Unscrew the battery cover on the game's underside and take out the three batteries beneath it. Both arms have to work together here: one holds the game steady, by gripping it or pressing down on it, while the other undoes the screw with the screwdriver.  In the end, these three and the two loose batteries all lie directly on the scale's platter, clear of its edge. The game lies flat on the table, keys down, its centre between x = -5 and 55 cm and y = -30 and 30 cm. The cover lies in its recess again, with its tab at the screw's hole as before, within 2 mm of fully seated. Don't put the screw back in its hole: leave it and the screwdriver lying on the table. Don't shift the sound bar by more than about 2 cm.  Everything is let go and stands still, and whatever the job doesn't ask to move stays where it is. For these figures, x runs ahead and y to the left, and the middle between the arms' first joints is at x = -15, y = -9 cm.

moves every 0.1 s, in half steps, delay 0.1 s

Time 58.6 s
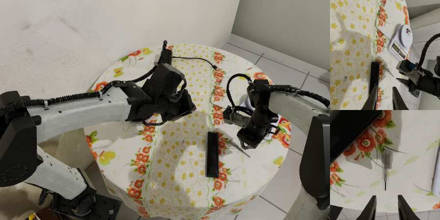C552 R569663349500600501570499571032 L520632364563566542574433495023

R498548509
R498552500
R498554499
R498554499
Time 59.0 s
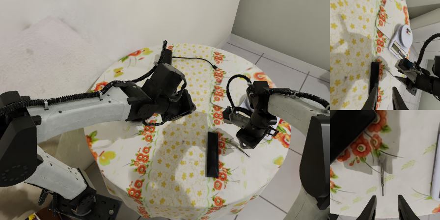C552 R569666351500600504571497570032 L520632364563566542574433495023

R498552499
R498550499
R498550490492502502500
R497548486490502502500
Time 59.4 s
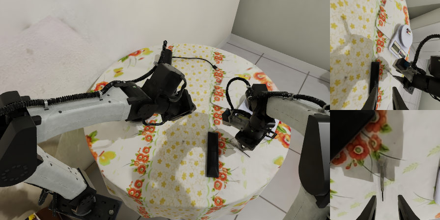C552 R569669351500600505571496570032 L520632364563566542574433495023

R496550483488502503500
R496544483490502502500
R496540484493502504500
R497538486495500503500
